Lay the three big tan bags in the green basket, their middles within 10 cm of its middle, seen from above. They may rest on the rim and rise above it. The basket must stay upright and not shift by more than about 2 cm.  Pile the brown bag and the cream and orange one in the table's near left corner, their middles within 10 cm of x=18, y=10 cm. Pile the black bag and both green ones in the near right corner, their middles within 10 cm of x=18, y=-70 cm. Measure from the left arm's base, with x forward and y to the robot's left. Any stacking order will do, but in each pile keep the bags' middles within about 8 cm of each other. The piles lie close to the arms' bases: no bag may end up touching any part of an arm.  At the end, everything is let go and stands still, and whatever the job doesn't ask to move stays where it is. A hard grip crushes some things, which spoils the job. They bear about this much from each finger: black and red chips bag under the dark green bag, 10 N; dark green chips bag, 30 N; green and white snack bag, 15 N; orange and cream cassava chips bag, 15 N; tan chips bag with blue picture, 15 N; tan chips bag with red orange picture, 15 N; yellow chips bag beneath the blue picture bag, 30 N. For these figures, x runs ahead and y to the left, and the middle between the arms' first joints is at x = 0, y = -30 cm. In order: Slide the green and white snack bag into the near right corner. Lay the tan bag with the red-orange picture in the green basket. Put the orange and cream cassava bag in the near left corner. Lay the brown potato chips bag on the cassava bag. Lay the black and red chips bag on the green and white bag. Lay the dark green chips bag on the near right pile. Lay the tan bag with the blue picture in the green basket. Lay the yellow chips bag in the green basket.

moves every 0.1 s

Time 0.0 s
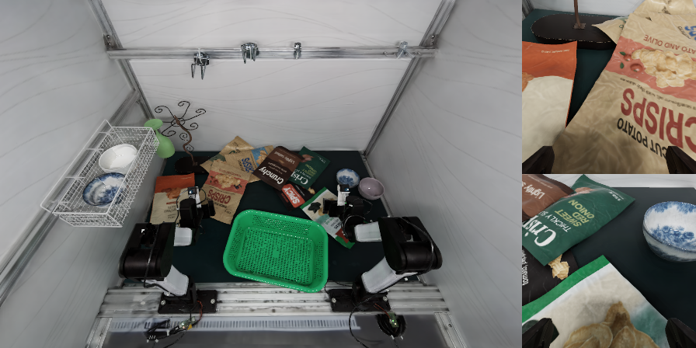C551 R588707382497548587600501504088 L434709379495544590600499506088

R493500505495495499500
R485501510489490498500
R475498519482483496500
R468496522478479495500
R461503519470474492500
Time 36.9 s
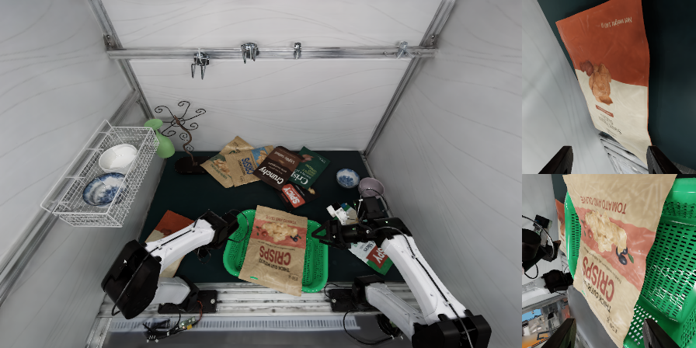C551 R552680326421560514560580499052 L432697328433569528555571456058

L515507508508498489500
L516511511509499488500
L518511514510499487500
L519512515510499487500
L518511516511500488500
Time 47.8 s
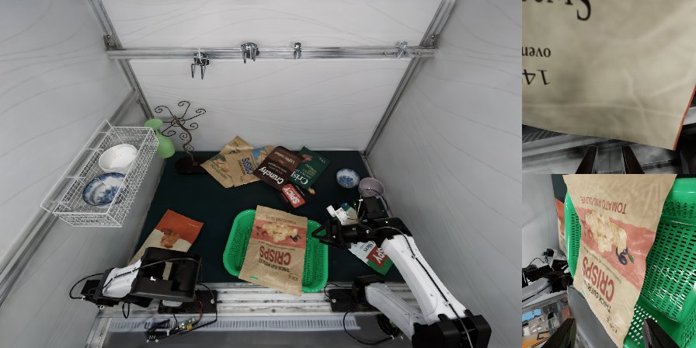C551 R552680326421560514560580499052 L399722289500599517595506469018

hold
hold
hold
L501499503
L500498505
L499498508
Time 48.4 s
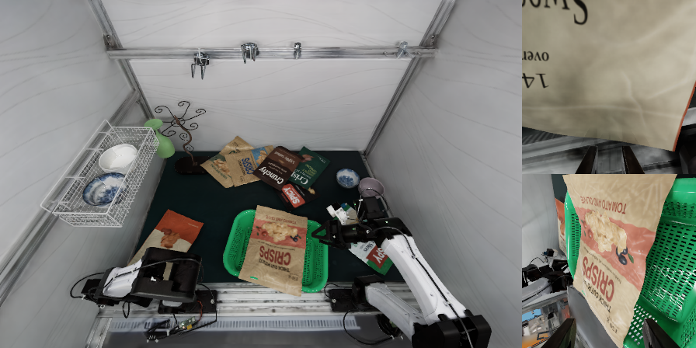C551 R552680326421560514560580499052 L399722289500599517594506467018

L498498510
L498498508
L496498508
L496498509
L495498510
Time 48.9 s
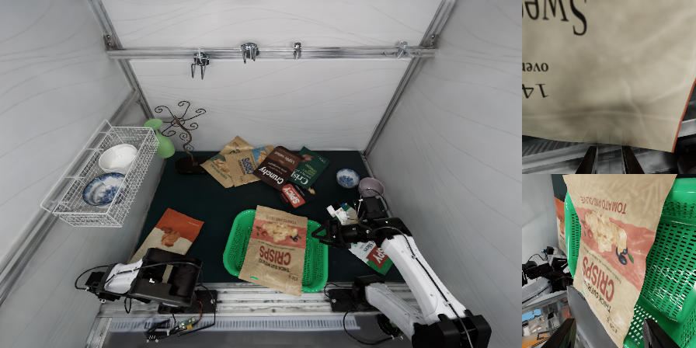C551 R552680326421560514560580499052 L400722292500599516594505467018

L494498511
L493498512
L493498512
L493498510502498500500
L493498508503498501500
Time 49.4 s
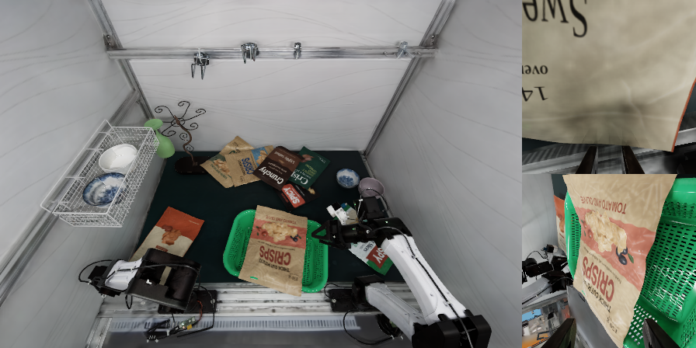C551 R552680326421560514560580499052 L400722294501599514594504467018

L492497507503498501500
L493497507503498501500
L492497507503498501500
L493497507503499502500
L493497505502499502500
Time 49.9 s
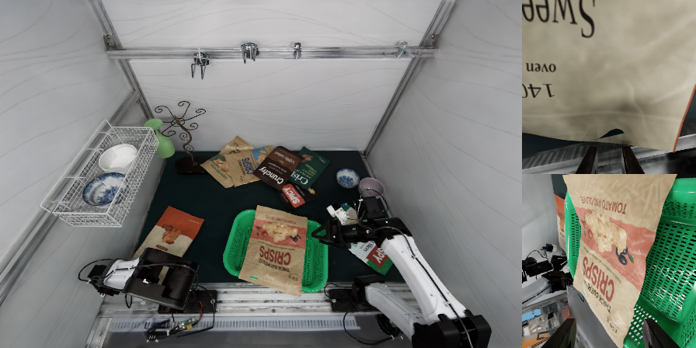C551 R552680326421560514560580499052 L399722295502599516595504468018

L495498502
L496498499
L498499498
L499499498
L501500497
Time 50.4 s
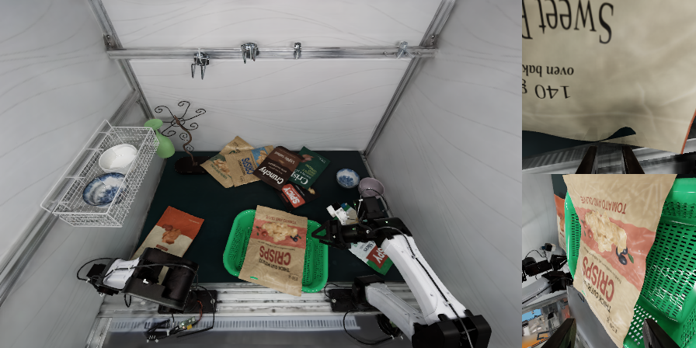C551 R552680326421560514560580499052 L398721296500598518595506469018

L501500497
L501500498
L501500498
L501500498
L501500498
L501500498
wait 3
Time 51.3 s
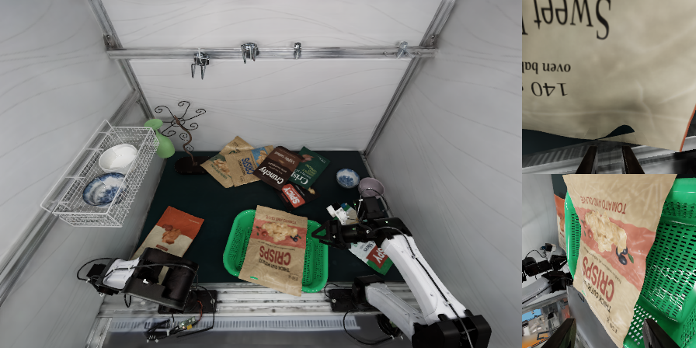C551 R552680326421560514560580499052 L398721295500599517595505469018

hold
L500500503
L501500506
L501500509
L501500510
L500499508
L499499506
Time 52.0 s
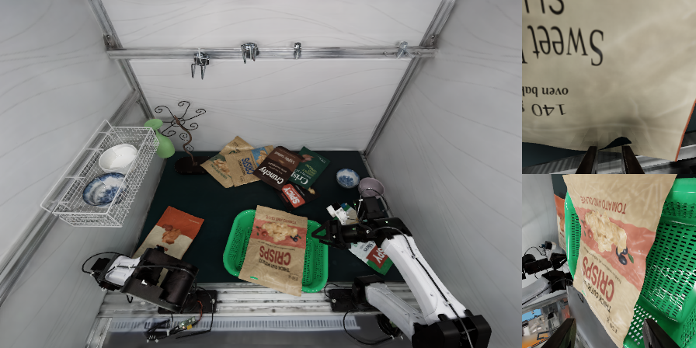C551 R552680326421560514560580499052 L399721298501599516594504467018

L498493502
L498487499
L499469505500498501505
L502454511500499500505
L504464509
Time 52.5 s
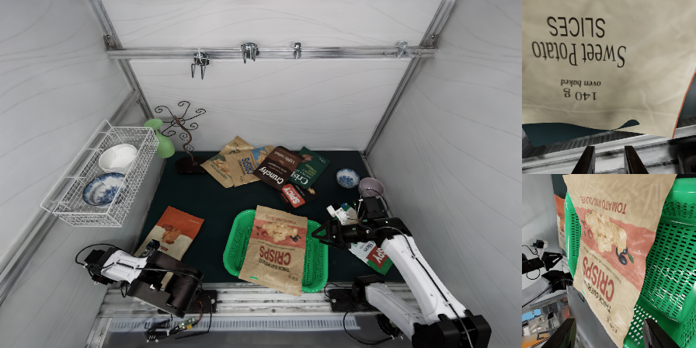C551 R552680326421560514560580499052 L396710301497598517594509466022

L509482503500498497500
L513500496499497495500
L511503497499497496500
L506503498500498498500
L504503499
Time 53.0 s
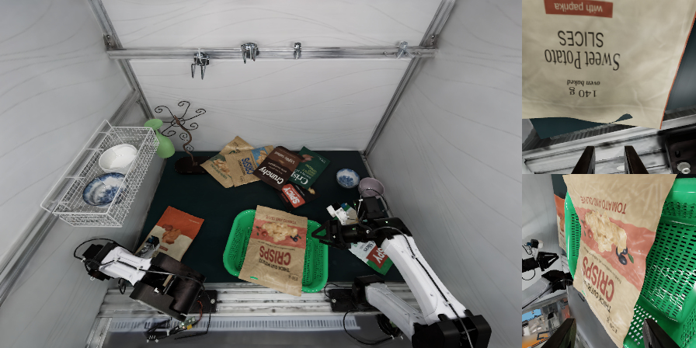C551 R552680326421560514560580499052 L398707302499599517594506467022

L504503499
L503503499
L502502500
hold
hold
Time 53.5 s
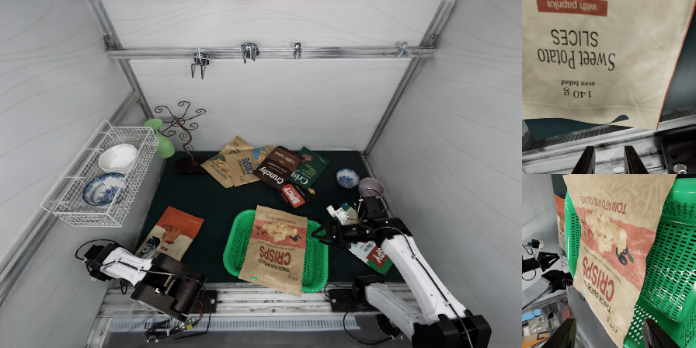C551 R552680326421560514560580499052 L399708301500599516595505468022

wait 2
L506501509506495500500
L512503517511490500500
L522502532518483498500
L527500544523477497500
L534496559525472492505
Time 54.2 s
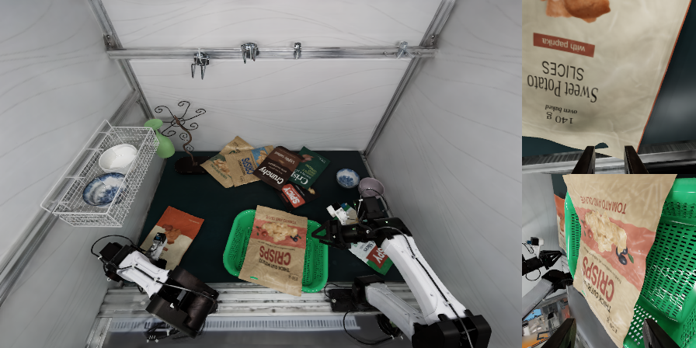C551 R552680326421560514560580499052 L408710309498595530598507482023

L538493568526468488505
L539489574524465483505
L537487576522463480500
L534485578519462478500
L532484579517462478500
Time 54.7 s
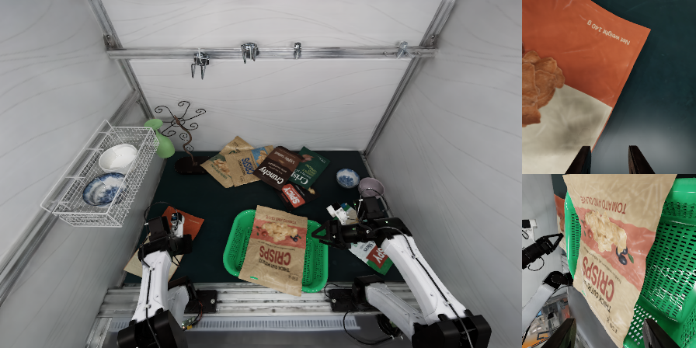C551 R552680326421560514560580499052 L430709333507587549599488508029

L531483581515464478500
L530477586517466479500
L532471592519469479505
L535468594520472478505
L540470594520476477500
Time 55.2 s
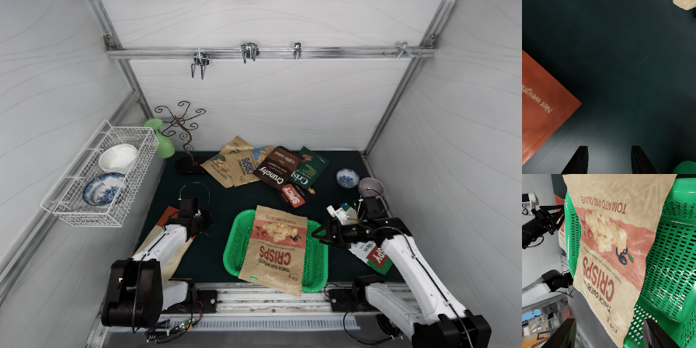C551 R552680326421560514560580499052 L447710358513582555585462536033

L543473591518479476500
L546477588517482475500
L548478586517485475500
L552480584517488473505
L555482581517491472505
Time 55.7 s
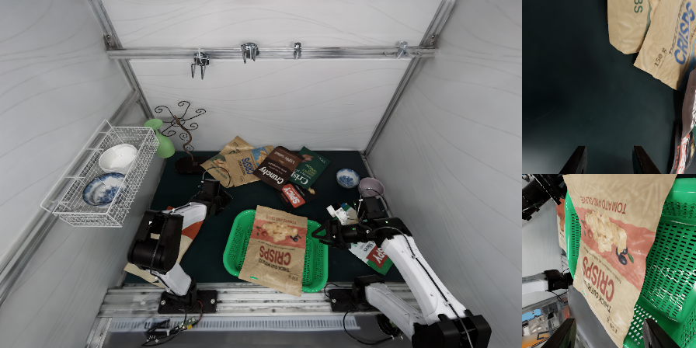C551 R552680326421560514560580499052 L466710385524572565563437546036

L558485578517494471500
L560486576517496470500
L557487568516498471500
L554487561516499473500
L544485548515500477500
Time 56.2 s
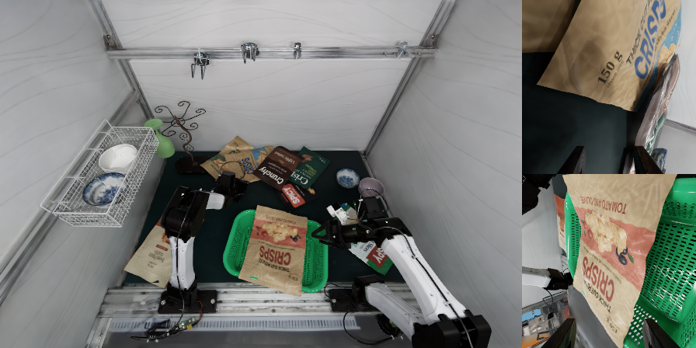C551 R552680326421560514560580499052 L486715407541556572537418543038

L536484539514501481500
L523482527512501487500
L515481520511500492500
L510482514510500495500
L508485512509500497500
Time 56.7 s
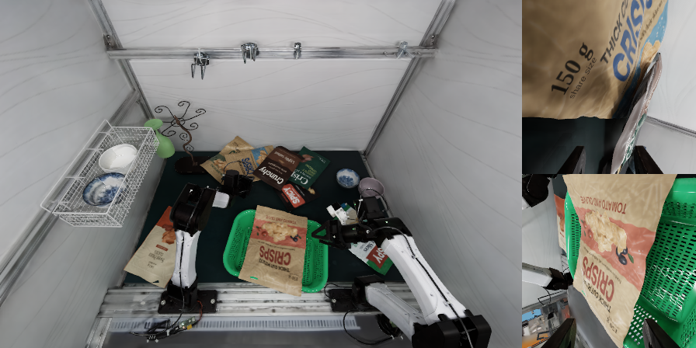C551 R552680326421560514560580499052 L491714413547547575527412538038

L508487511508500498500
L507489510507500498500
L506491509506500499500
L503494506504500500500
L500497504
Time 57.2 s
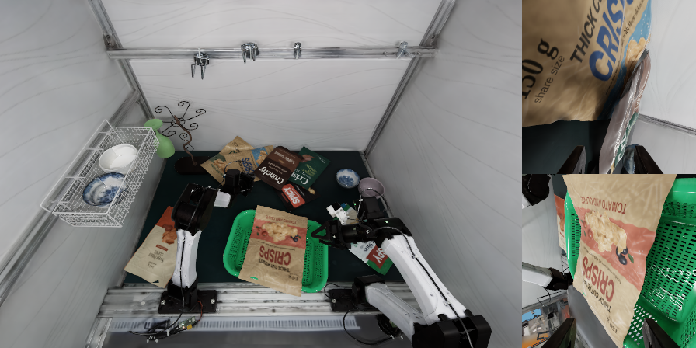C551 R552680326421560514560580499052 L494711415549541577525409533038

L499499502
hold
L499502500
L499502500
hold
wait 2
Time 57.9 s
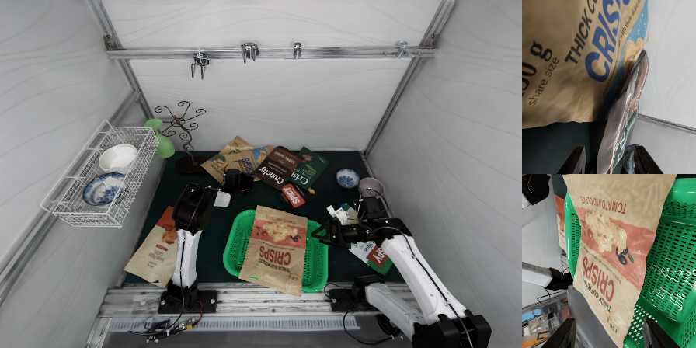C551 R552680326421560514560580499052 L494711415549541577525409532038

L500506502
L502512504
L504511507
L504507508
L506500509
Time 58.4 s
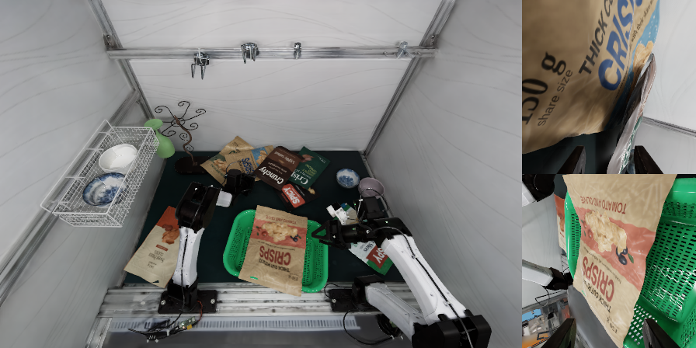C551 R552680326421560514560580499052 L494714418548542577526409533038

L508497510
L510500512
L511504512
L512507511497500500500
L512508510496499500500
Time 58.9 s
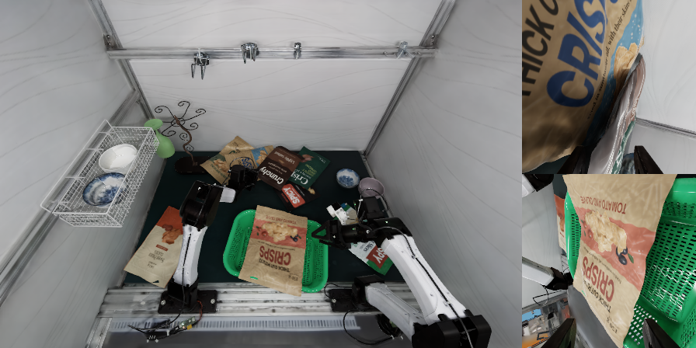C551 R552680326421560514560580499052 L499712424549538578525408529038

L513508508496499500500
L514507507496499500500
L510503503497500501500
L505500500498500501500
L501497498501501503493
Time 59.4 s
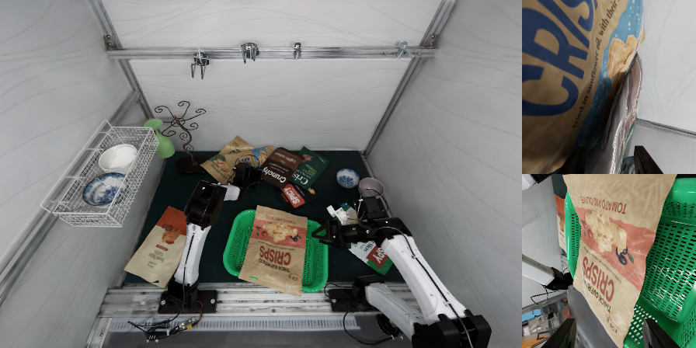C551 R552680326421560514560580499052 L503712427549539578527408529036

L500494498503502505493
L501488498506503507490
L502484498507504508493
L504479499509505508490
L504475499510505508493
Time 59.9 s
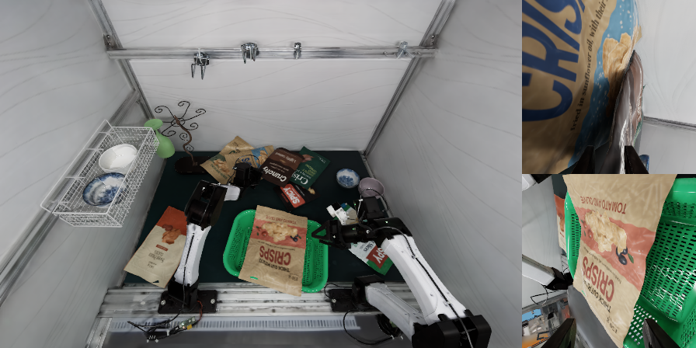C551 R552680326421560514560580499052 L504713427549539578535409523021

L505471500511505508489
L505467501512505508492
L506466501512506508490
L506467501513506509491
L506470501512506509491
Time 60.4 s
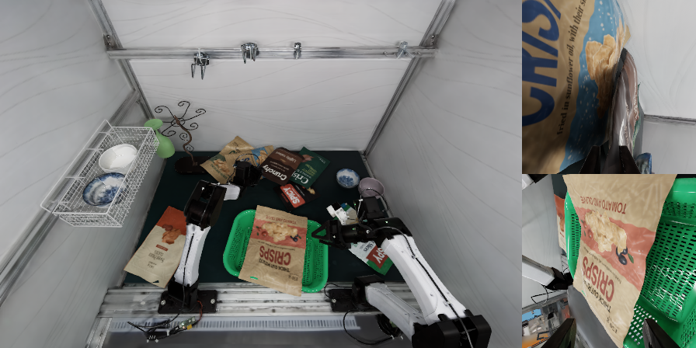C551 R552680326421560514560580499052 L504710428549536579539410517013

L506472500512506509492
L506472500511505509492
L506472500511505508495
L505467500511505507495
L504463499512505507490
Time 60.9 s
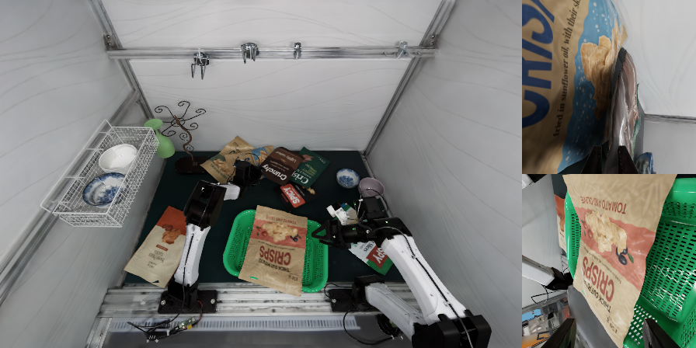C551 R552680326421560514560580499052 L504709428549536579540410515011

L500453496513505505490
L496443493514504504490
L491436489515504502490
L487435486514503499491
L491449489510502497491
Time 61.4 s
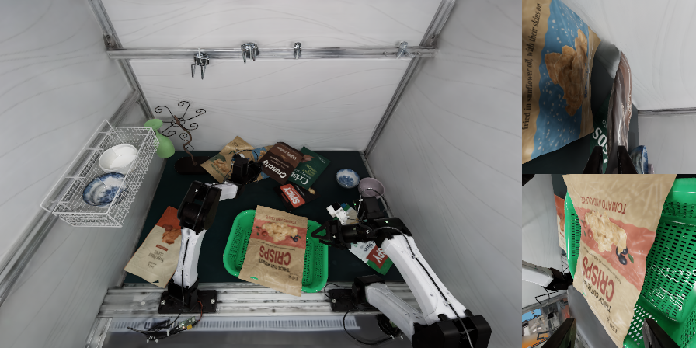C551 R552680326421560514560580499052 L503696425551529581544410505010

L493464494507502497491
L495476496505501498491
L497482495503501498491
L497482495503501498491
L497481496504501498491
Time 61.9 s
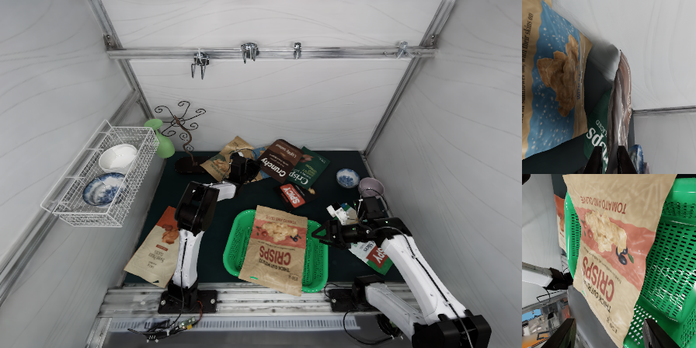C551 R552680326421560514560580499052 L502694424551527582544410503010

L498481497504501498491
L498482499504501498492
L499487500
L500496500
L500503499
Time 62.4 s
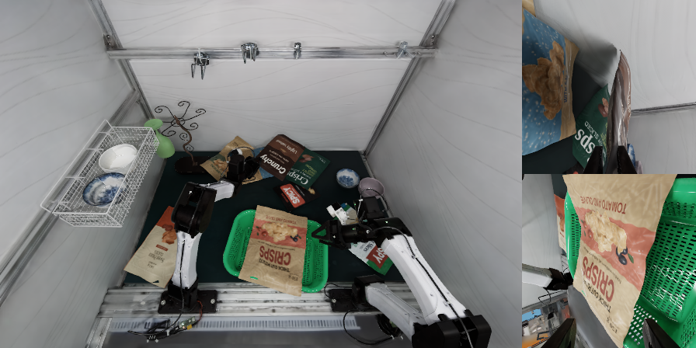C551 R552680326421560514560580499052 L501687424552522582542409498010

L500506499
L500505499
L500504500
L500503500
L500503500
L500503500
L500503500
L500503500
L490500493499498500492
L480497487498496500492
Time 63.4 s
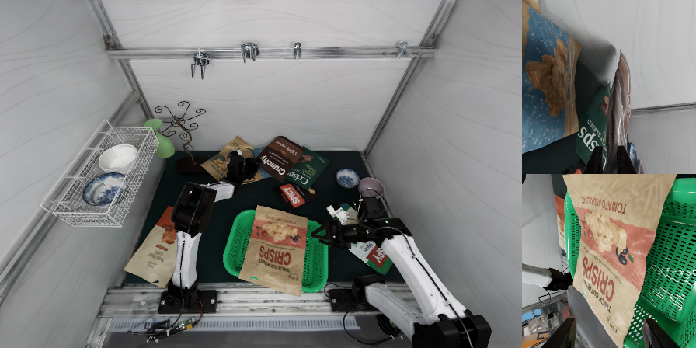C551 R552680326421560514560580499052 L500690422552525582542409500009

L465491477498493499492
L456478473500490498492
L450472467501488497492
L448472465502488496492
L449479462502488496492
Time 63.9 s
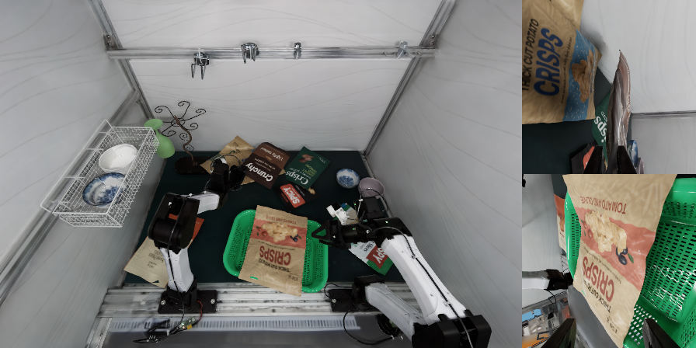C551 R552680326421560514560580499052 L482686408543528586542409508009

L449485461501488497492
L451489459500488497492
L452490457500488497492
L453492456500489498492
L454496454499489498492
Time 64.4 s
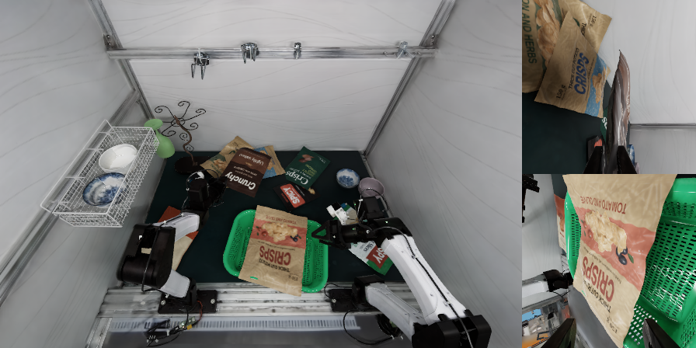C551 R552680326421560514560580499052 L462681389531526591538408513009

L455502453497490498492
L457508450496490498492
L460512448495491498492
L462515447494492498492
L464516446493492498492
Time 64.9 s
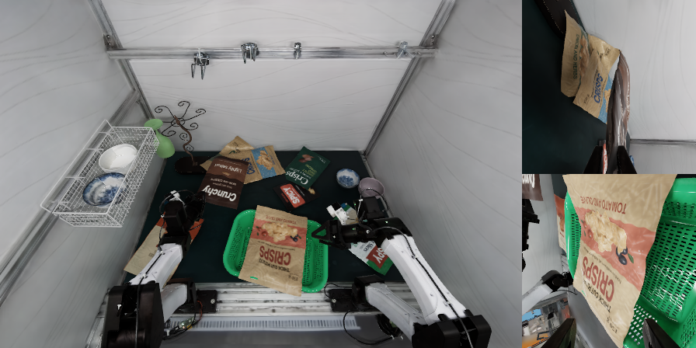C551 R552680326421560514560580499052 L442680368516524596534407517009

L465519445493493498492
L468523444492494498492
L470528443490494497492
L473531443489495496492
L476533442489496494492
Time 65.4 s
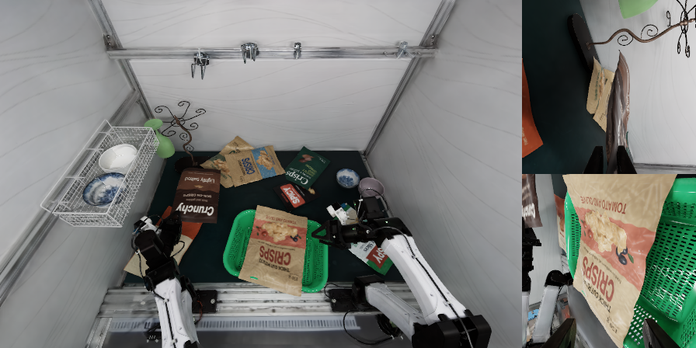C551 R552680326421560514560580499052 L422680346494521598532408522009

L480534442489497492492
L486533443490499490492
L492525445494501490492
L494511449500503493492
L494503455505503497492
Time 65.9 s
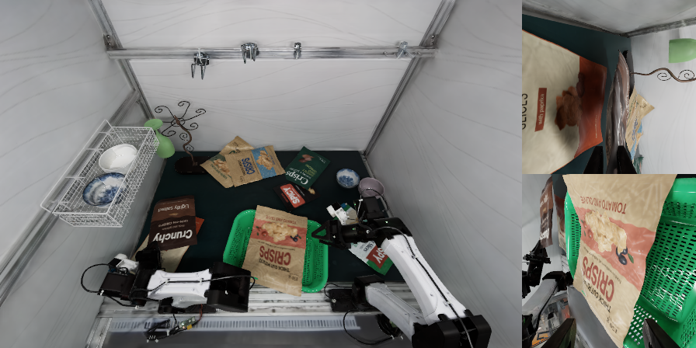C551 R552680326421560514560580499052 L406692323479538590516410541009

L489498453507499501492
L481493452508493503492
L477490453508491504492
L487494469507495505492
L500499489505501505492
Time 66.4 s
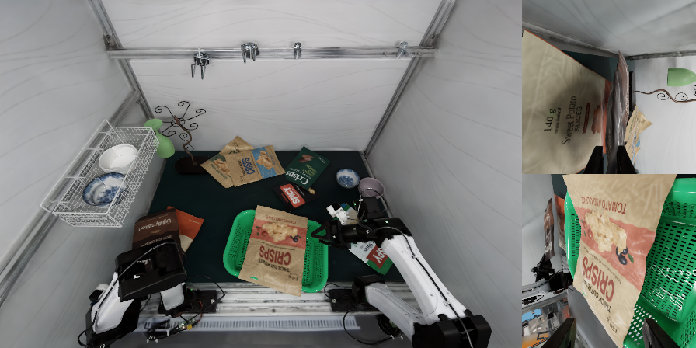C551 R552680326421560514560580499052 L396696306467535588510409540009

L512498508503506504514
L513498510503504498512
L512502510502502492525
L510507510500501490516
L508516509497499487523
